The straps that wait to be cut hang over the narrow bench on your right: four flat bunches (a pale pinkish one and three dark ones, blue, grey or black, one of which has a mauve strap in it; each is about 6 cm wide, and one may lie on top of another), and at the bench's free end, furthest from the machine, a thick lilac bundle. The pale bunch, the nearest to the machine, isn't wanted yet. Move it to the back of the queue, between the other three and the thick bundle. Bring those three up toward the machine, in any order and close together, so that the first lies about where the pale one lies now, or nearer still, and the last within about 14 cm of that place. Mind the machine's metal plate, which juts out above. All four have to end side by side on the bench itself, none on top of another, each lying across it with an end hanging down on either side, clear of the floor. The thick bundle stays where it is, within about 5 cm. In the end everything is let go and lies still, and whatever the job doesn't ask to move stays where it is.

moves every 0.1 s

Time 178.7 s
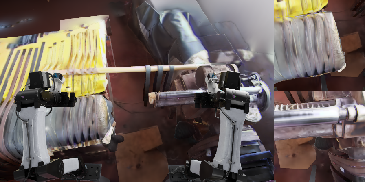C557 R579663346501588548600500498095 L412663350502587549600499496094

R505503500500503500500
R519510499499512500500
R539519496499525499500
R562527490500540498500
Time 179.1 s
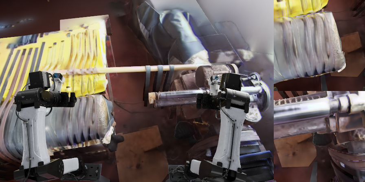C557 R585669344506590543599500484095 L412663350502587549600499496094

R578531482502552496500
R587533471505560493500
R588533460507565490500
R583531450508566488500
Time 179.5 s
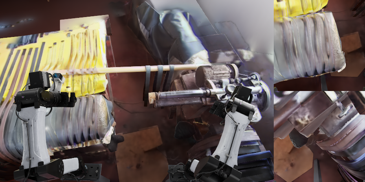C557 R610685333531592526573495431095 L412663350502587549600499496094

R575526445509563486500
R563520446509557484500
R548513454508547484500
R534503469507533486500
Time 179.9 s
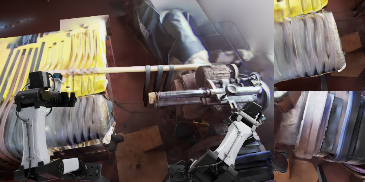C557 R627697315547588505526492404095 L412663350502587549600499496094

R523494485506520488500
R515489495505511490500
R510489499504506492500
R507490499503504494500
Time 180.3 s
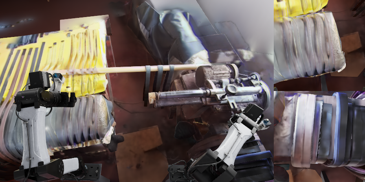C557 R630697314552585503515494401095 L412663350502587549600499496094

R506492499502503495500
R505493498502503496500
R504493498501502496500
R503495499501502497500
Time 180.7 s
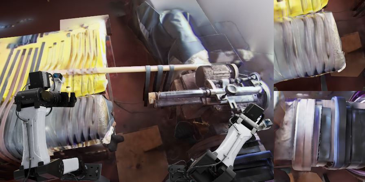C557 R631695313555583503513496401095 L412663350502587549600499496094

R502498499
hold
hold
hold
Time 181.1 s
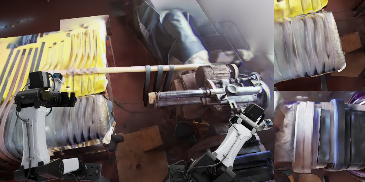C557 R632695313556583503512496401095 L412663350502587549600499496094

hold
R500516503502500503492
R501530507505501505492
R501531508506501506495
R503534513508500505493
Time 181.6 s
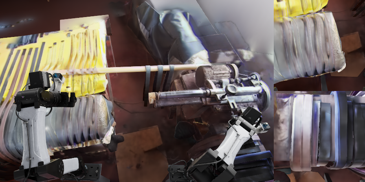C557 R631701312554584503510497401087 L412663350502587549600499496094

R506536518509500504493
R505534517508500504500
R507536520509500503494
R510535521510500500494
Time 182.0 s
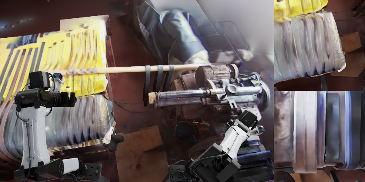C557 R632712315550586506508502400078 L412663350502587549600499496094

R509534520509500500500
R511535522509500500495
R514533524509500499495
R514533524509500499500
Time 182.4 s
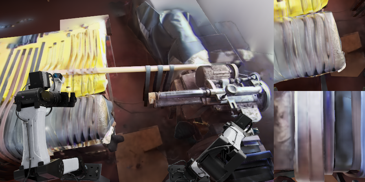C557 R634725319549586509506507400071 L412663350502587549600499496094

R510522520507500499500
R509517519507499499500
R509515518506499499500
R506519516505499500500
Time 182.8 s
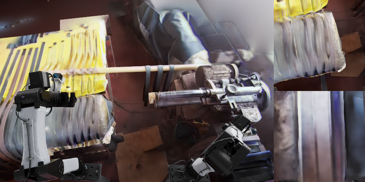C557 R637732323551585513505512401071 L412663350502587549600499496094

R503520514504499501500
R502516513504498501500
R502512513503498501500
R501512512503498501500
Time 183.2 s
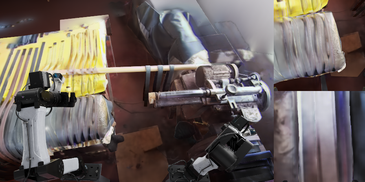C557 R639736324551585514504514401071 L412663350502587549600499496094

R500513511502498501500
R500513511502498502500
R499513510502498502500
R498510508502498502500
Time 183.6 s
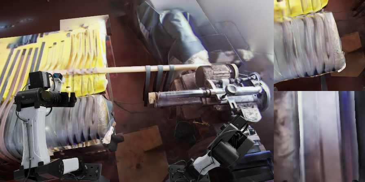C557 R639738325552584514503515401071 L412663350502587549600499496094

R498507508502498502500
R497506507501497502500
R496507506501497503500
R495507506501497503500
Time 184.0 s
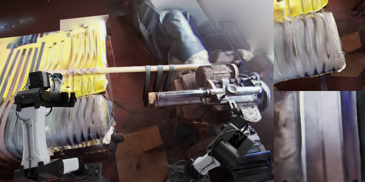C557 R640739326552584515503516401071 L412663350502587549600499496094

R495507506500497503500
R496506504500498502500
R498503503
R499500502
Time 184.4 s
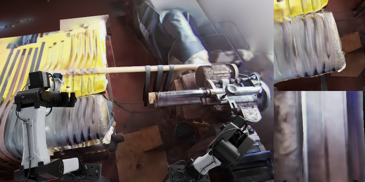C557 R639740327550585516505516401071 L412663350502587549600499496094

hold
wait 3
R509511503497500499495
R518522506494500499495
R522525506493500499500
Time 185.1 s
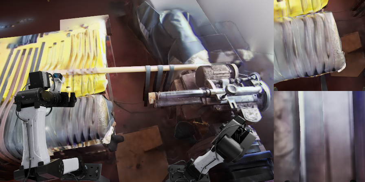C557 R639744328548586514505514401066 L412663350502587549600499496094

R523517506494500497500
R520504504497500495500
R518500503498500494500
R514499501499500495500
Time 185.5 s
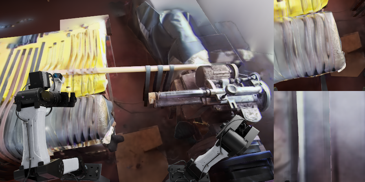C557 R643751330548587511505510401066 L412663350502587549600499496094

R512499500499500496500
R511498500499500497460
R510497499499501497460
R508496501499500498460
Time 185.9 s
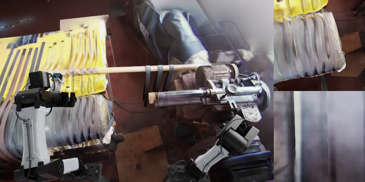C557 R644751329549586511506509401052 L412663350502587549600499496094

R508496502500500498460
R508497502500500498460
R509482496502500498490
R508469492504500498490
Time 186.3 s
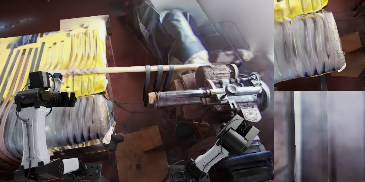C557 R644751329549587511506509401052 L412663350502587549600499496094

R508453488505499498490
R508439486505499497490
R510426490506496494490
R513419494506494492490
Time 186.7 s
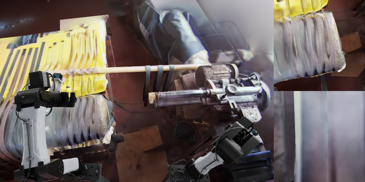C557 R642740323543589513506511401052 L412663350502587549600499496094

R515434500506494491490
R515452504505496491490
R512470506504497492490
R511476507504498493490
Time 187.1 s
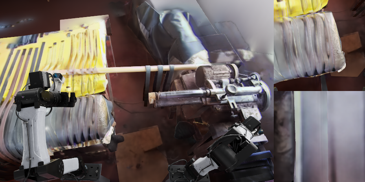C557 R642732321542590515510512401052 L412663350502587549600499496094

R515474508505499491490
R518472509505500489490
R519472508505500489490
R518475508505501490490
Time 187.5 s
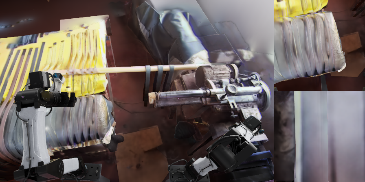C557 R643729322544588517511513402052 L412663350502587549600499496094

R514481506504501492490
R510490503502501495490
R505497500
R502500499
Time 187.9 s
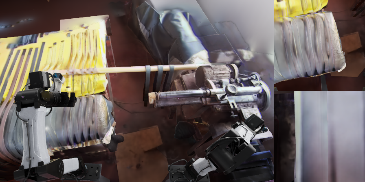C557 R646726324548585520512516402052 L412663350502587549600499496094

R501501499
hold
hold
hold
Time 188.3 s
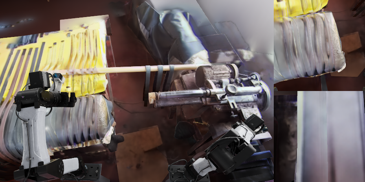C557 R646725324549585519512515402052 L412663350502587549600499496094

hold
hold
hold
hold
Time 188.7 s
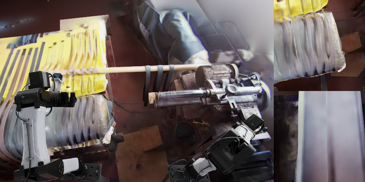C557 R646725324549585519512515402052 L412663350502587549600499496094

hold
hold
hold
hold
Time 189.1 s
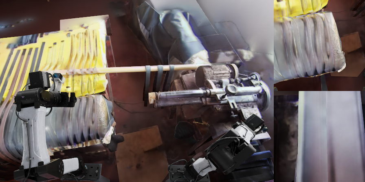C557 R646725324549585519512515402052 L412663350502587549600499496094

hold
hold
hold
hold
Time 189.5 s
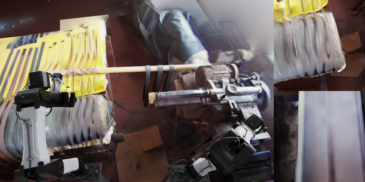C557 R646725324549585519512515402052 L412663350502587549600499496094

hold
hold
hold
hold
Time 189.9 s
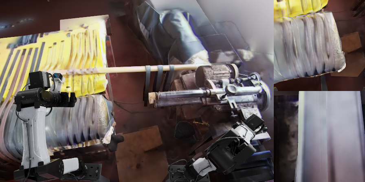C557 R646725324549585519512515402052 L412663350502587549600499496094

hold
hold
hold
hold
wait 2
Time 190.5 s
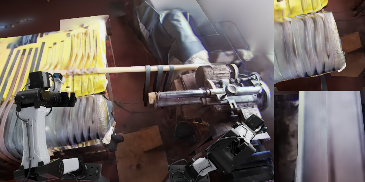C557 R646726324549585519511515402052 L412663350502587549600499496094

hold
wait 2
R505495488
R510489477499498500490
R513485466
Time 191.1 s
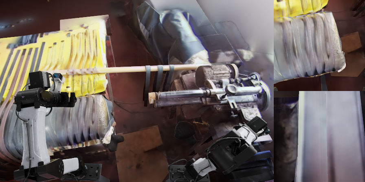C557 R649725319548586518509516402052 L412663350502587549600499496094

R512483463498495499490
R508482463498494499490
R507482462498492499490
R504483473498493498490
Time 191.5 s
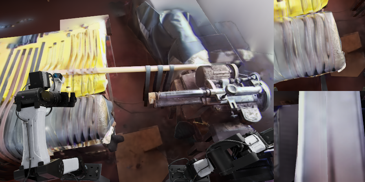C557 R654723306548586517508515401052 L412663350502587549600499496094

R503484472498493498490
R502486471498492498490
R499496470497495497490
R497504470496498496490
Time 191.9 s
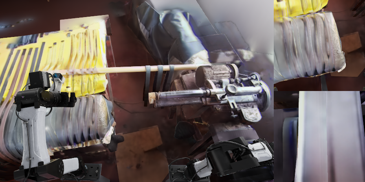C557 R657722295548586514507512401052 L412663350502587549600499496094

R490519484497498495490
R484531493499497494490
R485529498499497495490
R488529499500497495490
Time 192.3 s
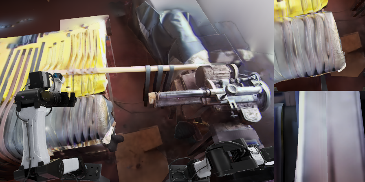C557 R652731292548587512507510401052 L412663350502587549600499496094

R495527500500498492490
R497524500500498493490
R495527500500498496490
R492529500
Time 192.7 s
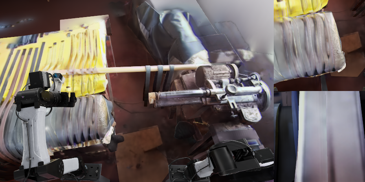C557 R653737292556582513508510401052 L412663350502587549600499496094

R490527500
R487524500500498503490
R484521499500498505517
R483519499499498506517
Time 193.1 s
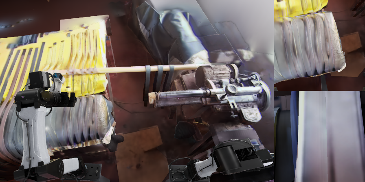C557 R655738292560579514509510401059 L412663350502587549600499496094

R481519499499498506515
R475524499499498510500
R471528499499498513500
R470528499499498513500
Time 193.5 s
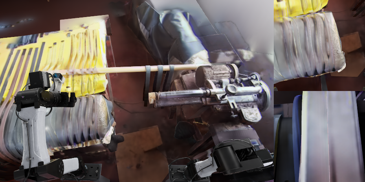C557 R656739292562578513509510401067 L412663350502587549600499496094

R464506497499498513500
R460481495500499510500
R469469507499499512495
R480471519499499516495
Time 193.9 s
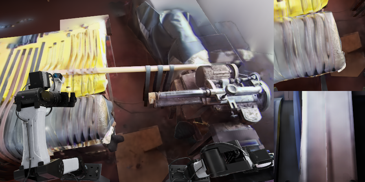C557 R648733292555582513510509401064 L412663350502587549600499496094

R483490533497500522487
R482499538497502524489
R480505527496504520494
R483508520497506515491
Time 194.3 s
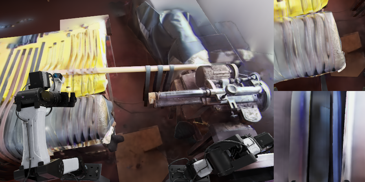C557 R645731304540591513514508401051 L412663350502587549600499496094

R488509517498507509492
R493508516498506505495
R498507515499506502491
R503505511500506500492
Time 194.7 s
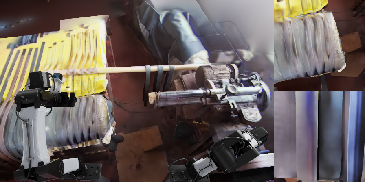C557 R641736309534594510511506401039 L412663350502587549600499496094

R506504510500505499500
R508502510500504498500
R508501510500503498500
R508500509501503498500
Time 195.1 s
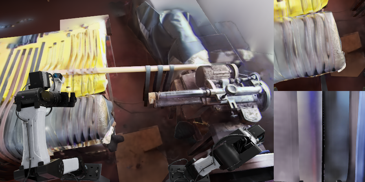C557 R641738311533594509509506401037 L412663350502587549600499496094

R508499509501503498500
R508500509501503498500
R507498508500503498500
R507497506500503498500
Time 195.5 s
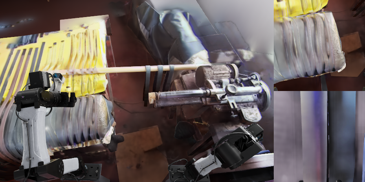C557 R642740313533594509508506401037 L412663350502587549600499496094

R506495504500503498500
R506495503500502498500
R505495503
R505495503
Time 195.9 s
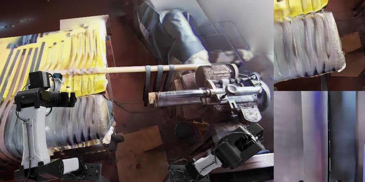C557 R643740314535593509508506400037 L412663350502587549600499496094

R504496502
R501498501
hold
R498501499
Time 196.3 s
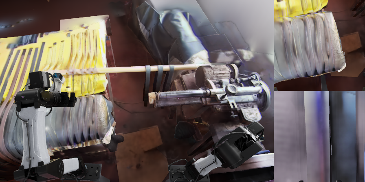C557 R644739315536593508507506400037 L412663350502587549600499496094

R498501499
R498501499
hold
hold
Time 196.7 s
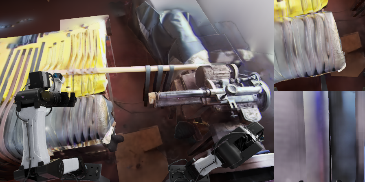C557 R643739314535593508507506400037 L412663350502587549600499496094

hold
R504513497502499501500
R508523494503497501500
R508525495504496501500
R508524498503496500500
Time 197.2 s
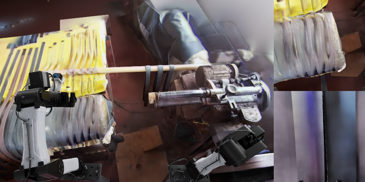C557 R645744313533594508506507400037 L412663350502587549600499496094

R507520504503496499500
R506517505503496498500
R504512504503497498500
R504508504502497498500
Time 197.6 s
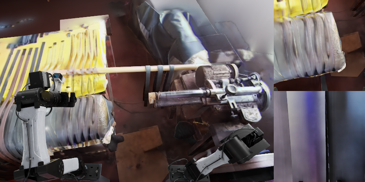C557 R647749313533594509507507401037 L412663350502587549600499496094

R502506503502498499500
R501506502
R500505502502498499463
R500505502502498499463
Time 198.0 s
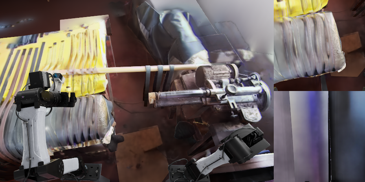C557 R647750314534594510508508401024 L412663350502587549600499496094

R500505500501498499477
R500504500501498499477
R500504500501498500477
R499495501
